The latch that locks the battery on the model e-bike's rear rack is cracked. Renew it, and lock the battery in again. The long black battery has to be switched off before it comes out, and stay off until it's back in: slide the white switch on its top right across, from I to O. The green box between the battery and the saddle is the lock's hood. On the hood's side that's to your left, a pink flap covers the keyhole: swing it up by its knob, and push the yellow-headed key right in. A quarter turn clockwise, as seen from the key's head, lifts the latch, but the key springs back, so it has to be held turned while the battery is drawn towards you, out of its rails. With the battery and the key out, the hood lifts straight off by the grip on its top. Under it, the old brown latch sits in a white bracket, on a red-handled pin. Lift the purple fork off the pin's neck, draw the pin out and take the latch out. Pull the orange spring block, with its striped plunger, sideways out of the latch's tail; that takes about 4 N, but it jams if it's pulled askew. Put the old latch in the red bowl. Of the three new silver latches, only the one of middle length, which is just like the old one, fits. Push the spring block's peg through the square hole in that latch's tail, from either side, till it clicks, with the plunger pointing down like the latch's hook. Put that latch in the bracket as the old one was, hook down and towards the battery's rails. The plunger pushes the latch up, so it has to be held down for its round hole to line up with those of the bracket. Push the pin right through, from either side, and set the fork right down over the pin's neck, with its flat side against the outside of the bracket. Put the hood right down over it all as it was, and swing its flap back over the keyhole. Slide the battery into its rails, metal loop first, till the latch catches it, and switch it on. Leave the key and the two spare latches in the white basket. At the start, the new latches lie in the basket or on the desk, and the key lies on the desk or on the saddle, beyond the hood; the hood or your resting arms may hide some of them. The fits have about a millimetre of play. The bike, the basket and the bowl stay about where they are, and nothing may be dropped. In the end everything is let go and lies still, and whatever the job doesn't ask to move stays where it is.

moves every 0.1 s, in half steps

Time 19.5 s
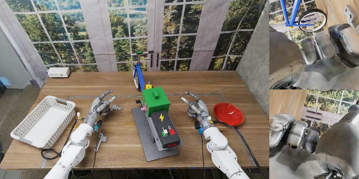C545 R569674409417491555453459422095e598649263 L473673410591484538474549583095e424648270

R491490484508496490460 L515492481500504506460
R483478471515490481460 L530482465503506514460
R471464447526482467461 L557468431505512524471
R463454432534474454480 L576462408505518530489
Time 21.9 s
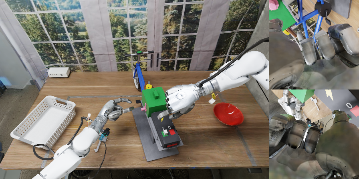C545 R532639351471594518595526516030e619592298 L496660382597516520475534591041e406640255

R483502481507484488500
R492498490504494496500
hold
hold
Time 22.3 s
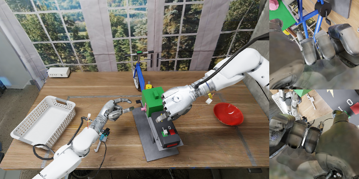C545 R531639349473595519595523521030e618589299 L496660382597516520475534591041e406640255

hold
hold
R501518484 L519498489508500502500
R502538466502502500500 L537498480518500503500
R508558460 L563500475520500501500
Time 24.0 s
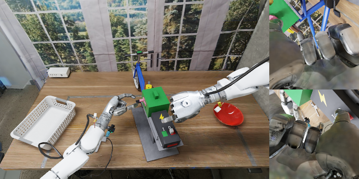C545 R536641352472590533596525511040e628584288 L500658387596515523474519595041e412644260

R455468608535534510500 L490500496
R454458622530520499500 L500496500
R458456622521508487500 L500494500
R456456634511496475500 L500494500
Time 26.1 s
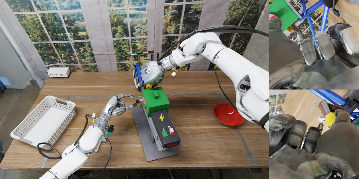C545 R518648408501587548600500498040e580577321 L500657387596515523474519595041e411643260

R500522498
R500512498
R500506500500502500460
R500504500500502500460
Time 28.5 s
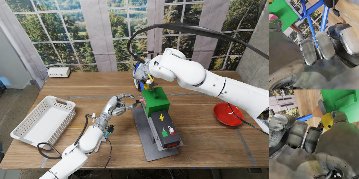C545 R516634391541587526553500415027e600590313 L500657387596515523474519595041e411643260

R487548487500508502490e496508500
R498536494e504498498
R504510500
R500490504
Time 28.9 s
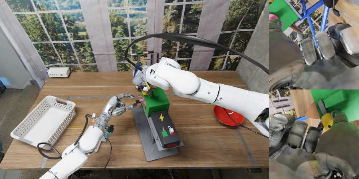C545 R515640389542588524551499414027e599591313 L500657387596515523474519595041e411643260

R500492504
R500492504
R500492504
R500494502
hold
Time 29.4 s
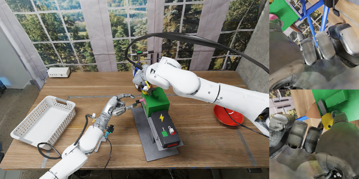C545 R515639389542588524551500414027e599591313 L500657387596515523474519595041e411643260

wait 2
R500506500
R500514500
R500514500500500500519
R500510498500500500519e502494500
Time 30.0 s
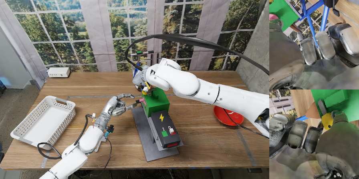C545 R515640390541588525551500414032e599591313 L500657387596515523474519595041e411643260

R502504500500500500516e502492500
hold
hold
hold
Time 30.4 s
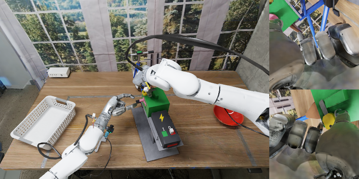C545 R515641390541588525551500414040e600590313 L500657387596515523474519595041e411643260

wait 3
R500478500
R500454500
R502446494508490498540
R503456486514480495540e535464484
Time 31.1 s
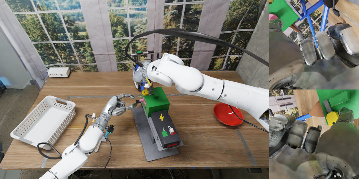C545 R515634388541587529555502417068e602587312 L500657387596515523474519595041e411643260

R514486467516462495535e570476459
R526504459520448495517
R540522450512436495508 L506482500504496506500
R543530446504430496500 L512462499507492512500
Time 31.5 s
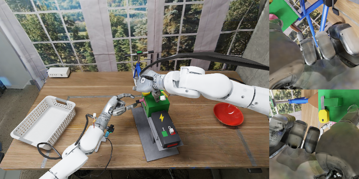C545 R517635379525582552584508447092e617584302 L500656387595517526472517594041e411643259

R550526448496430498500 L516428489513486519500
R552524451490432498500 L515410481517482525500
R552522451482434499500 L527420485517484521500
R550520448476436497500 L538444496513488515500
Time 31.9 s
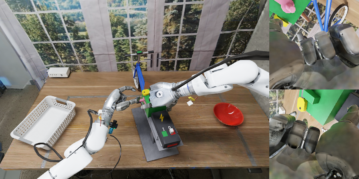C545 R526641366498587550600505495092e623580296 L503643386587529539459502591041e409642259

R545514438466444494500 L530474501506494506500
R541510428459452490500 L516484499
R527502441465468488500 L504496502
R516500453471482487500
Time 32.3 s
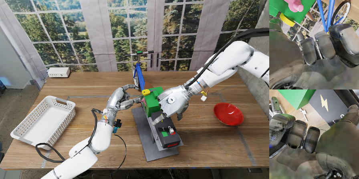C545 R533644353493597524597501523092e615577304 L506640385587529541458500591041e410643260

R505498476486492495500
R502500496e494484504
Re500488500
hold
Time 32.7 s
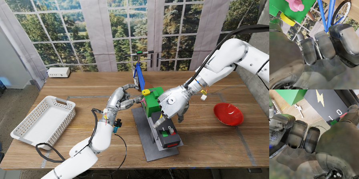C545 R534644351494598520597500526092e613575306 L506640386587529541458500591041e411643261

hold
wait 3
L516506507500502498500
L533514512
L541514516500502498500
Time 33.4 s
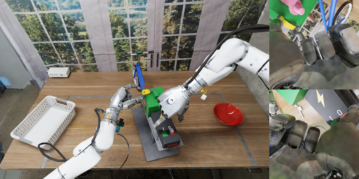C545 R534644351494598520597500525092e613575306 L510642387587529540458500591041e413644263

L541512516
L525504511
L510500504
L500500500500500498460
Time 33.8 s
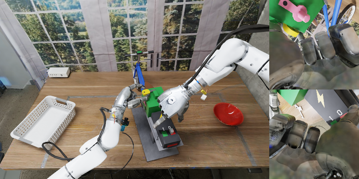C545 R534644351494598520597500525092e613575306 L514643389587528540458500591034e417646265

L500500500500500498460
L500502500500500500475
L500502498500500500475
L500502498500500500475
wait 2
L490482494498502498490
L480460491
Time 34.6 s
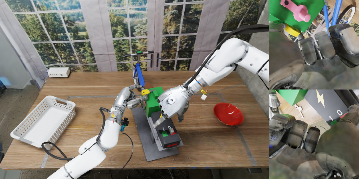C545 R534644351494598520597500525092e613575306 L513641388588528539459502591028e415645264

L457446488487510481490
L443444487474516461490
L423456484462518458490
L421460476454520458490
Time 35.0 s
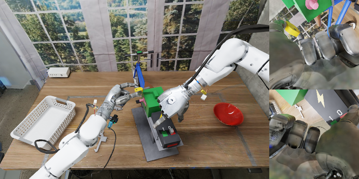C545 R534644351494598520597500525092e613575306 L504634384597510522476533591028e409641259

L424476470444518467490
L430492467439514475490
L446512465435510485490
L458526466434506493490
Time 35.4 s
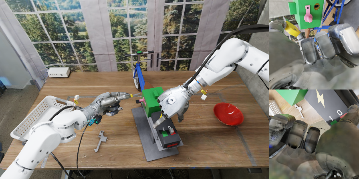C545 R534644351494598520597500525092e613575306 L494637375600499509494575565028e403636258

L479542473432502497490
L487552485432498499490
L508564498434496497490
L519572511438496497490e498460586
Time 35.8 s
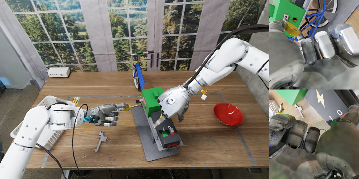C545 R534644351494598520597500525092e613575306 L494650370600501510498598521028e406635270

L523564519452498494490e483448573
L511560525464498498490
L509532516482500499490
L506508510e499488516
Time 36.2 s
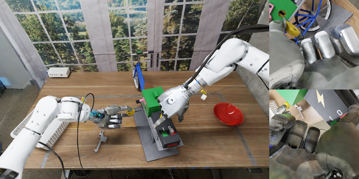C545 R534644351494598520597500525092e613575306 L496659372599500510500600499028e405629280

L504494504e494490504
L500494502
L502494502
L502494502
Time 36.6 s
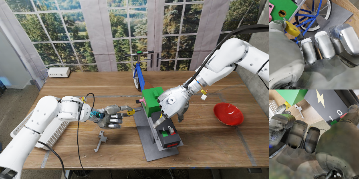C545 R534644351494598520597500525092e613575306 L496659373599501510499600499028e404628281

L502494502
L502496502
hold
hold
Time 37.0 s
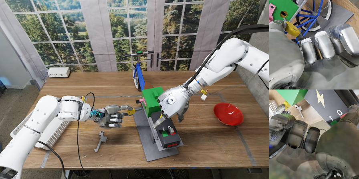C545 R534644351494598520597500525092e613575306 L497659373599501510499600500028e404628281

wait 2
L506500502
L510500504500504500490
L512500503e491480514
L512500503500504500490e487474515
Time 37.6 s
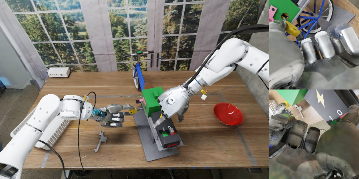C545 R534644351494598520597500525092e613575306 L499658374600500508500600500028e404627283

L510502502500506502490
L510502502
L510500506
L514502505e494486508
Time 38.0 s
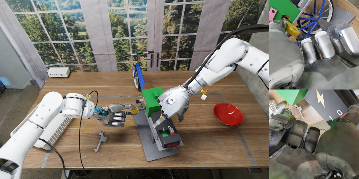C545 R534644351494598520597500525092e613575306 L501658374600500506500600500028e404625285

L510502504e490482506
L508502502
L512502501
L510500502
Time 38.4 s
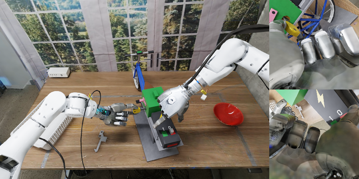C545 R534644351494598520597500525092e613575306 L503658375600500506500600500028e404623287

L512500501
L512500503
L512500503e496490506
L510500504e496488508
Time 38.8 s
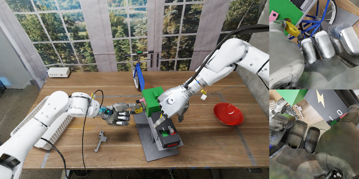C545 R534644351494598520597500525092e613575306 L506658375600500506500600500028e404623288

L510502504
L510502502
L512500503
L512500503
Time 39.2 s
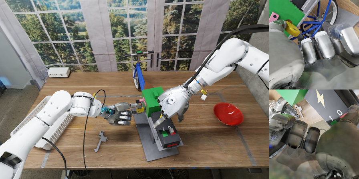C545 R534644351494598520597500525092e613575306 L508658376600501506499600500028e405622289

L510500504
L500500500
hold
hold
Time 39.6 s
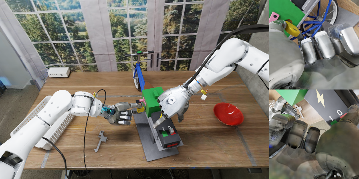C545 R534644351494598520597500525092e613575306 L508658376600501506499600500028e405622289

hold
R500524498 L500500500512500503490
R498548498500502498500 L500500500524500507490
R500564494 L502500498541500510490
R500566494e502508498 L500500498551498512490
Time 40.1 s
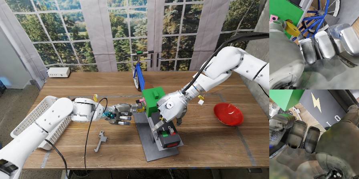C545 R533652351495598521597500525092e613578305 L508658376600506505493597522028e403624283

R500542494e500490500 L502500496557498513490
R504516496 L502500496557498513490
R502500500500500500460 L502502494557498513490
R500498500500500500460 L502502494557498513490
